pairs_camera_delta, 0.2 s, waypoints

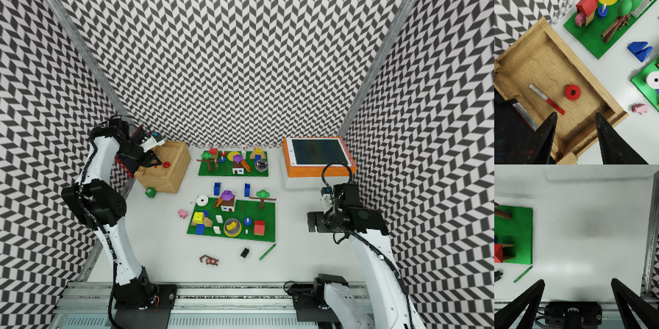R 273 210 654, 1 33 95, 100 -1 -1, 90. L -414 -22 825, 34 28 90, 67 59 -44, 52. Camera 795, -1 -64 -77

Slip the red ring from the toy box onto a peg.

R: position x=+0 y=+0 z=+0 grip=-1 | L: position x=-4 y=+4 z=+15 rotation rx=-0.6 ry=+0.9 rz=-2.8 grip=+1
